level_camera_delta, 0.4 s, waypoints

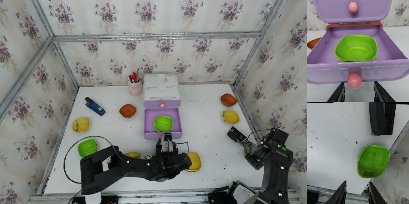R 472 778 301, 20 94 29, 80 -33 51, 38. L 58 766 384, -3 31 95, 100 1 3, 47. Camera 877, 0 77 64, 100 0 0

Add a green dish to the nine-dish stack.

R500500500500500500501 L495495500499499500501
